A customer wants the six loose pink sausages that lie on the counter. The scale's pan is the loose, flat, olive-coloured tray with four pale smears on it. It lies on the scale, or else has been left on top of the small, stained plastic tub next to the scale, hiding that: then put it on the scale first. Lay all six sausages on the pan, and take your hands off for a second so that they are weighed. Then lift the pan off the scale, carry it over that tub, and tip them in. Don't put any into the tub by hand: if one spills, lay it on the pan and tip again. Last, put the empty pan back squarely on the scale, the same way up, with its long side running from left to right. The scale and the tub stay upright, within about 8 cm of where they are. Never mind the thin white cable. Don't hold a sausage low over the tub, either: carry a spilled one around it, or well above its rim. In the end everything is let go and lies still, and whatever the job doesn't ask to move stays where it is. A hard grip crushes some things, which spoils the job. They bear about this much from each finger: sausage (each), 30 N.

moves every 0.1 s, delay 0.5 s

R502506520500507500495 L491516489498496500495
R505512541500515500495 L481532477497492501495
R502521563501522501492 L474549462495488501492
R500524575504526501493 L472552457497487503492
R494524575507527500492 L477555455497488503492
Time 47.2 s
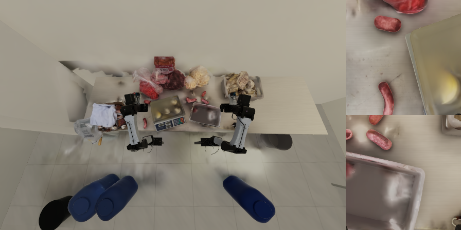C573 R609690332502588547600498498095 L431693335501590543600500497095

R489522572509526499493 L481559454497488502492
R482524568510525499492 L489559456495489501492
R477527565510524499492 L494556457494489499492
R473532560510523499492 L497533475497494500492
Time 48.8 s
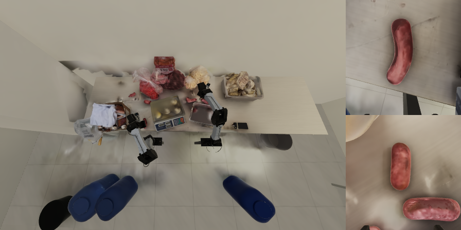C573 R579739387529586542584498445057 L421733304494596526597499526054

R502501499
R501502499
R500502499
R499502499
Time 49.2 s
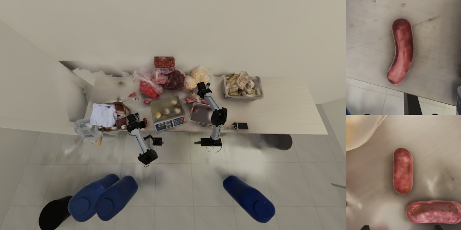C573 R579738389531584545582501443057 L421733304493596526597500526054

R499502498
R499502499
R499502499
R499502498
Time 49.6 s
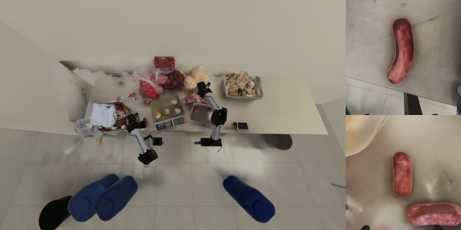C573 R580737390532583545581500442057 L421733304493596526597500526054

R499502499
R505516512500499500500
R511529526501498500500
R519546538
R524554546502498500500
R524546542503498501500
R518535536504498502500
R509522526504498503495
R504517520504498503495
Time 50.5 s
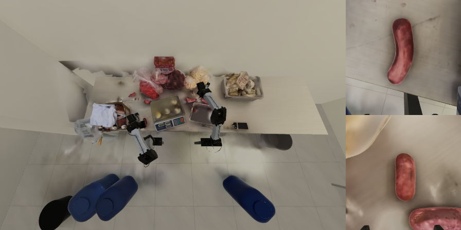C573 R580742392532583545582500443057 L421733304493596526597500526054

R500513513503498502492
R500512510502498502492
R500512508501498502492
R501513506501498502492
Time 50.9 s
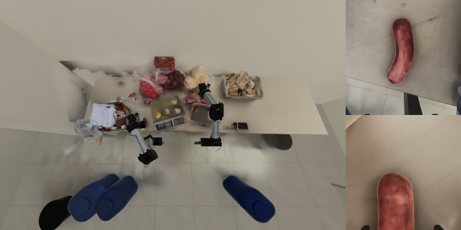C573 R589761401535584542581496441056 L421733303493596526597500526054

R500512504500498502492
R500510503500498502492
R500510502499498502492
R501510501499498501492
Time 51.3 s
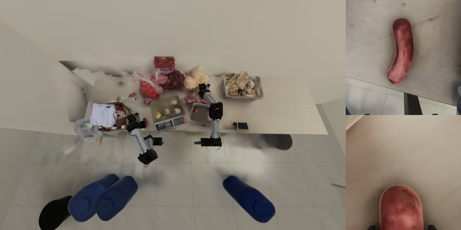C573 R590764404534583544581498441045 L421733303493596526597500526054

R503491498497498501492
R505472494495498501492
R494453494495494501495
R481434497499491502506
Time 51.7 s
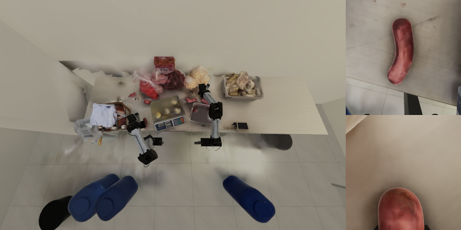C573 R589765405534582545581499441036 L421733303493596526597500526054

R460428494502486503500
R440427488504482504500
R424431480504478504500
R420437476504477504500
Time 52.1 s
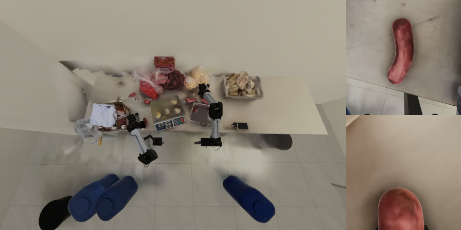C573 R589764403534584542582496442034 L421733303493596526597500526054

R426441471503478504500
R433444467502479504500
R435445465503477505500
R433445463504475505500
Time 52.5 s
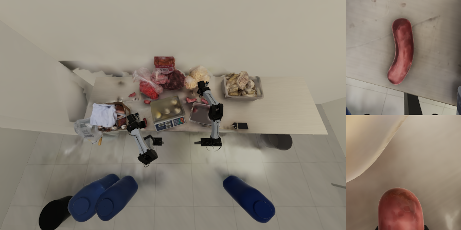C573 R579750401529585544587496451034 L421733303493596526597500526054

R428451464505472506500
R425460463504470506500
R424473462503468506500
R424480461503467506500
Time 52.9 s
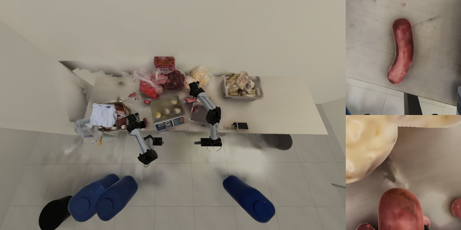C573 R554738391516585550596498473034 L421733303493596526597500526054

R429482466505470507500
R432480471508473509500
R452491483506481508500
R471504492504488505500
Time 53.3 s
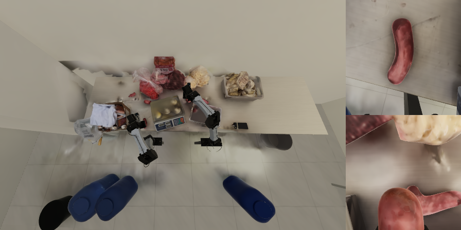C573 R531727380499584554600501499034 L421733303493596526597500526054

R486500500503494505500
R492495504503496504500
R493489506503497505500
R494488506503497505500
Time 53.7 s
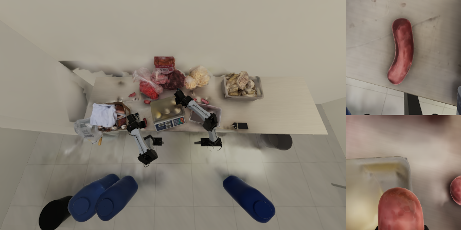C573 R510730368483584551596503528034 L421733303493596526597500526054

R494489505503498505500
R495489505503498505500
R495490503502498504500
R497492502501499503500
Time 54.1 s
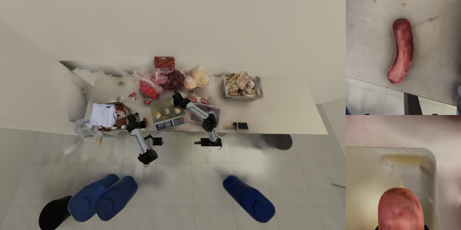C573 R506733366480584550594503533034 L421733303493596526597500526054

R499493500
R500493500
R501493501
R501493501
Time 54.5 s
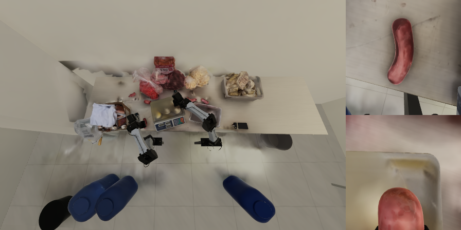C573 R505732367477583551594505535034 L421733303493596526597500526054

R501494501
R501494501
R501495501
R501497501
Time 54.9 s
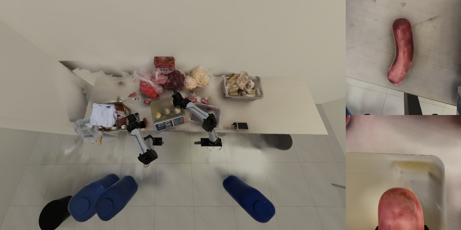C573 R504732366475583550593506536034 L421733303493596526597500526054

hold
hold
hold
hold
R498506504501500500500 L494515516503502502500
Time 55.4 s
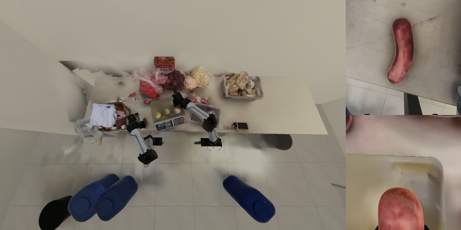C573 R504731367475582551593507536034 L421733303493596526597500526054

R495512508 L488530532506504503500
R496520508 L485546544508506504500
R497528508 L482552552511507506500
R498529506499500499515 L486546544510507505500
R500530502498499497515 L489539534509505505500
R499527501497499497510 L493527522507504503495
R500528499496499496500 L498524511504503501495
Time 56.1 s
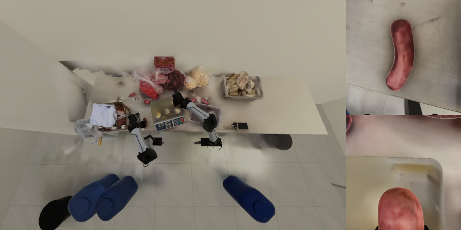C573 R504730367474582552593507536034 L420740306494597525597500525054

R506516491494499494500 L499516508504502501492
R510502484493498493500 L498512509504502501492
R518492483490489490500 L497508511505502502492
R523481484489480490500 L497507511505502502492
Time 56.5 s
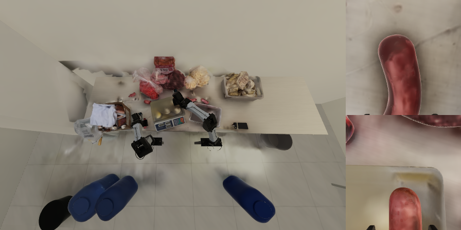C573 R503730369472579554593508535047 L418759312496597523598499520053

R541483501488474492500 L498505509504502501492
R558495513487472492500 L499504508503502501492
R573504521487473494500 L500503507503502500492
R576510522488474496500 L501503506503502500492
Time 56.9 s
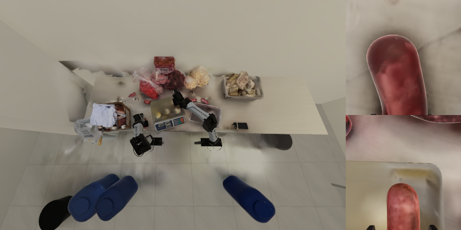C573 R504730368474582552593507536048 L419766312497597522598499519042

R574522515488476495500 L503484498499502498492
R571532509488477494500 L504465490495502496492
R570538497488479494500 L505440490494498496492
R570538491488480495500 L504422495495494498492
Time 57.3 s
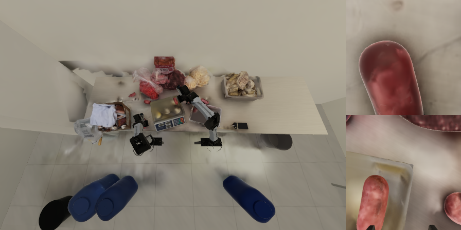C573 R518721374470586542585505552048 L418766313495597524598500519031

R569536484488480497507 L509417501496493500495
R570537478487481498507 L516420502495492501495
R571539473487482500507 L523429513499491503506
R570540468486483503500 L524435523503487505500
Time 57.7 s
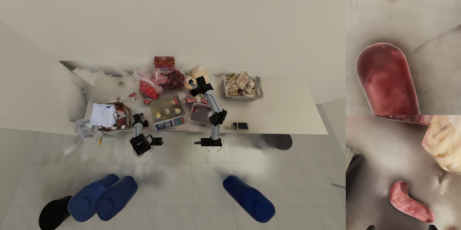C573 R548721385469589534578503563048 L419762312497598521598499518026

R563537467487488505500 L535457534503487504500
R556533468487493506500 L544474542502487504500
R529528474488495506500 L555490544502491503500
R505523480490495506500 L561495544505494503500
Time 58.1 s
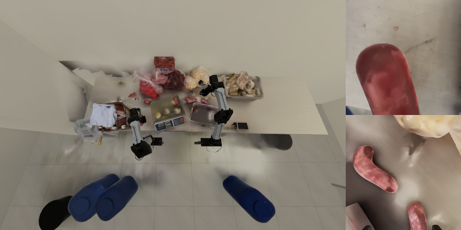C573 R575725385470591528570501572055 L421736317495597522598501521026

R486521484490494507500 L548502533505496503500
R481520485490495507500 L535508525505498502500
R483519487490496507500 L514504518505496502500
R484519487490496506500 L503498514506496502500
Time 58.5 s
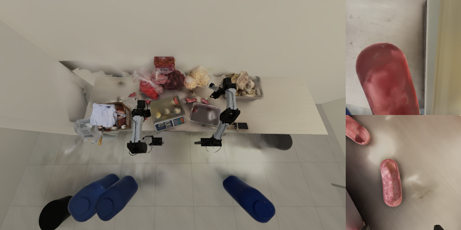C573 R602730380470593523567504574057 L436723329491597523598504522026

R486518488491497505500 L498495511506496502500
R491512491493498504500 L499494509505497501500
R496504494497500502500 L499494508505498501500
L499495508504498501500
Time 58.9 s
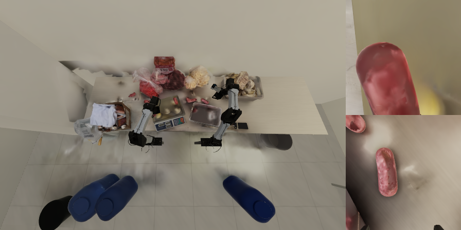C573 R604731379469593521565504576057 L453727336490597521598506518026

R501497500 L499495507504499501500
R502496502 L500495506503499501500
R502496502 L500496504
R502496502 L501496503
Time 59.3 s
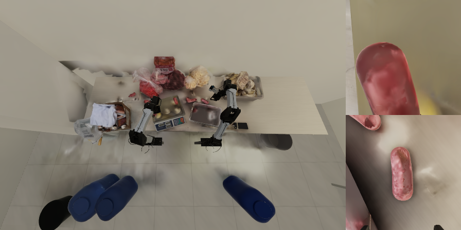C573 R600736376464592513562514577057 L453728337489597522598506521026

R502496502 L500497502
R502496502 L500498501
R502496502
R501496502
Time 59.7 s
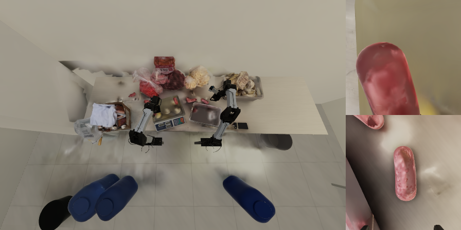C573 R600736375463592512562515577057 L453727338487596524597507522026

R501496501
R501496501
R501496500
R501497500
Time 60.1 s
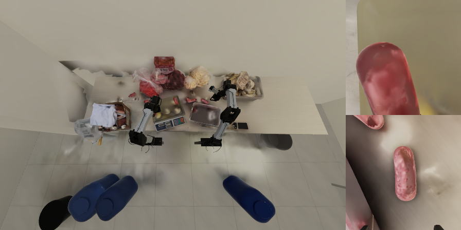C573 R600736375463592512562515577057 L453726339487596525597507523026

R501498500
hold
hold
hold
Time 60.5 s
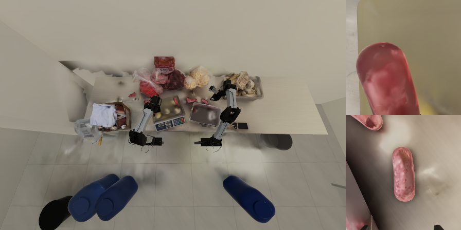C573 R600736376463592512562515577057 L453726339487596525597507523026

R493516509504498502500 L500507504501501499500
R485532519508497504500 L500514508
R475549523509496506500 L499521506
R468555527511495507500 L498528501498501500500
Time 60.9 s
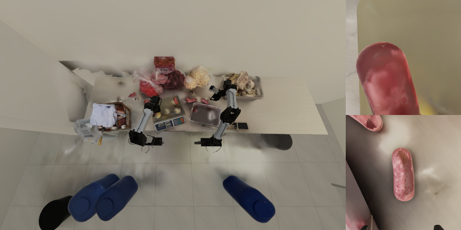C573 R600735376463592513562514577057 L453726339487596525597507523026

R469551522509495506500 L498524498497501501515
R474549515505496505500 L499516499498501500515
R482543508501498504495 L499510500498501500510
R485542501497498503495 L498510497
R488537499496499503492 L498497491495500500500
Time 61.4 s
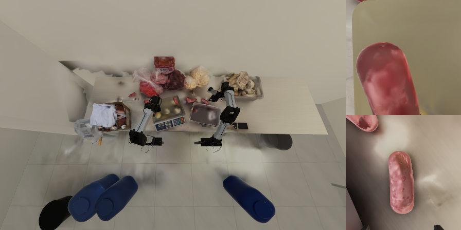C573 R597745377461591515561513578057 L453728341488595528597506523026

R490532499497499503492 L498483486494499500500
R492529499497499503492 L494473500497491496500
R492528498497499502492 L491469516500484492500
R493525498497498502492 L476481532501475489500
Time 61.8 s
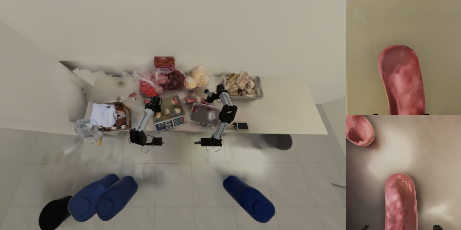C573 R591756380458589519558510581055 L453731341488595528597506523040

R493524497496498502492 L465495541499470488500
R493521497496498502492 L455504543499467487500
R493520497496498502492 L452506544501467486500
R495500493494499502492 L451506542506465485500
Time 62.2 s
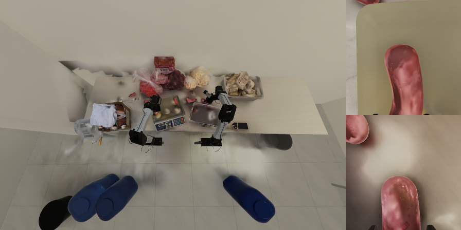C573 R590761380457588519558510581043 L453724343488595529597504526040

R496479490491500502492 L451505543510462485500
R487461497491506501492 L465514534511458484517
R478449505491513500492 L478522526511456483517
R455449508493515499492 L494532508506463484523
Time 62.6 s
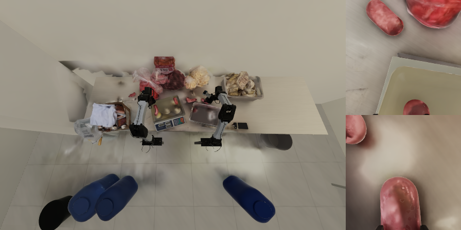C573 R590762381457588520558511581033 L439720358488595528584494554040

R438451508494516498492 L502540494501471486514
R428453503496516499495 L504532492499482490508
R427451502498517500500 L503517496500489493500
R432448500500519501500 L502503502502494496500
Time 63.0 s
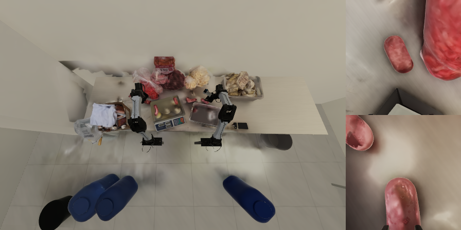C573 R589755381456588518560514578022 L423723369488594531555480581052

R435445501503520502500 L501502501502496497500
R438448494505522502500 L502503499501497497500
R439451488506523502500 L502503498500498497500
R443460472506525502500 L501503497
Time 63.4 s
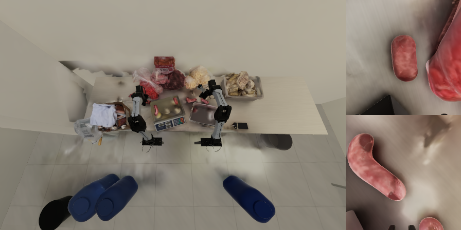C573 R567742384459589518568517571013 L422733368489595528529476592070

R446470460505526502500 L501502497
R454480448504526504500 L500502497
R458482446506527506500 L500501498
R464489449508521507500
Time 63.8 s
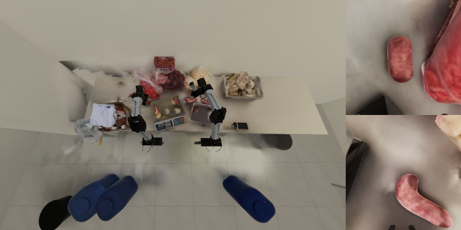C573 R544730382460589523577518561013 L422733370490595530526473593070

R466492454510516509500
R478508472508511506500
R489522488505508502500
R496516505505507501500
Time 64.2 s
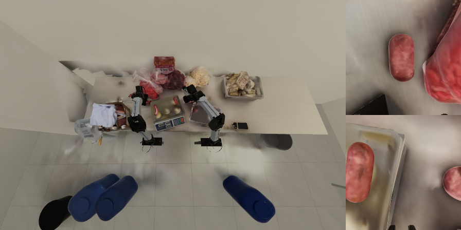C573 R524724363465589529586519547013 L423734369491595530524473593070

R499506511505506501500
R498497514506505502500
R498496513506504501500
R499497512505503501500
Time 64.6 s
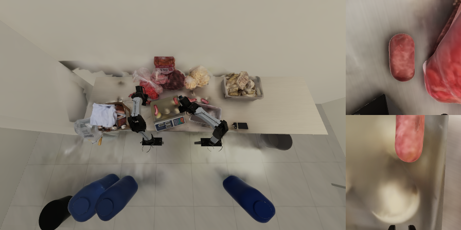C573 R514727343465588533590521539013 L423734369492595530524473593070

R500498511505502500500
R500498508504502500500
R500500505
R501501503
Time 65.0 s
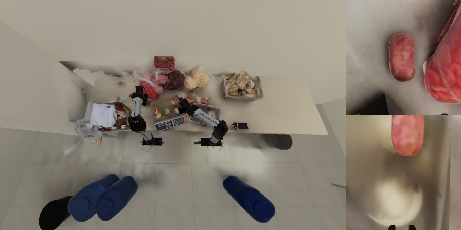C573 R514731342466588534591521536013 L423734369492595530524473593070

R501502501
R501502500
R501502499
R500502499
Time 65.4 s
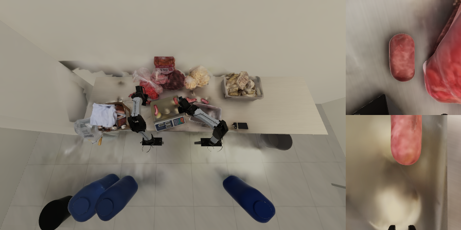C573 R513730344466586538591521535013 L423734369492595530524473593070

R500502499
hold
hold
R505489494498499499500 L494515509499499505500
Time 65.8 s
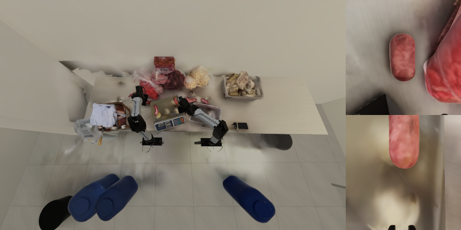C573 R514730345466585540592520535013 L423734369492595529524473593070

R509477489497498498500 L487532519497497509500
R512468496497489496500 L482552528495496512500
R511459505499479497500 L480568535493496513500
R517467531500475498500 L486565531495497510500
R525486549498474496500 L492553528498499507500
R533506558497474496500 L498537519500499505495
R537514557497473497500 L500530513500500503495
R543512549499473499500 L501526508500500503492
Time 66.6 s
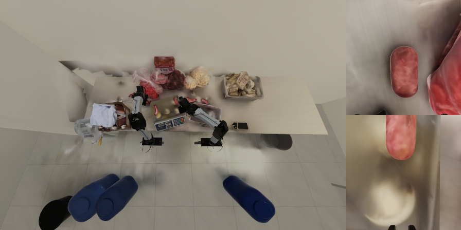C573 R516726344468588536591518538013 L419743372485596525523479595070

R546505546503474501500 L502525505499500502492
R555506530503477500508 L503526502498500502492
R562509516502479499508 L503528499497500501492
R566512501500480499515 L504527498497500501492
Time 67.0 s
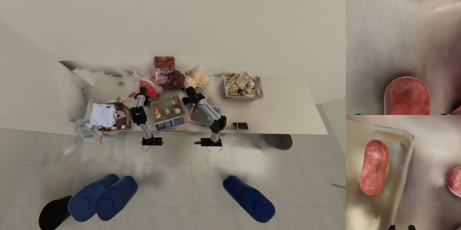C573 R526721365464588532584515552013 L416759377479596519523486596067

R567512494499480499511 L503524497497500501492
R568516486498480500516 L504521498497500501492
R568519479497480501511 L503519498497500501492
R568521473497481503516 L504518498497500501492
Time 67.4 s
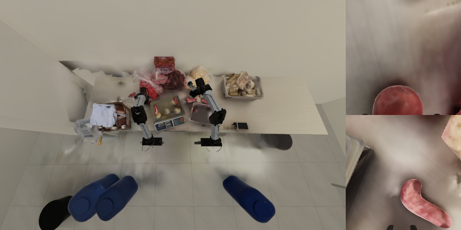C573 R545727383462589527575512565018 L415761379478595521523484596056

R566517470498482505511 L504518498497500501492
R560513470498488506514 L502498492494501501492
R554509471498493507509 L501478487492501500492
R528504477498494507505 L503453483489510499495
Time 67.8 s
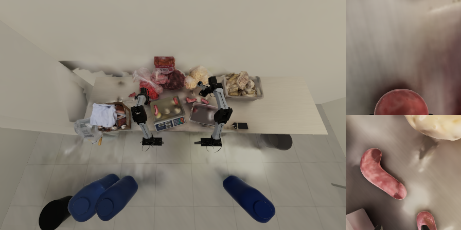C573 R572730385463590524567508574037 L415762379478595521523484596045

R505499484498494507500 L504431483488519499495
R487495490498494506500 L507415489493527499506
R482495491498494507500 L511405492497531499500
R484496492498496506500 L521409492502531500500
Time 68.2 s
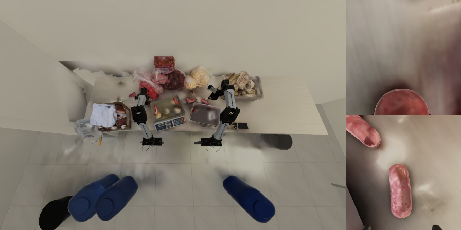C573 R598737379462590520561509578056 L416762379478595520524485596041

R485496492498496506500 L530416493506529502500
R487496493498497505500 L549440481505530501500
R491497494498498504500 L568458474503532501500
R495498496 L577474463501533500500
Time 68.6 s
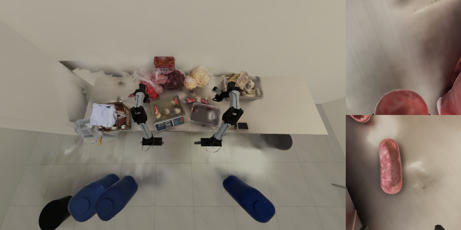C573 R607738376461590519561509579059 L417747378480597515538493592041

R499499498 L577482458500532500500
L569486453501532500500
L564486453503531500500
R502499501 L558489453506530499500
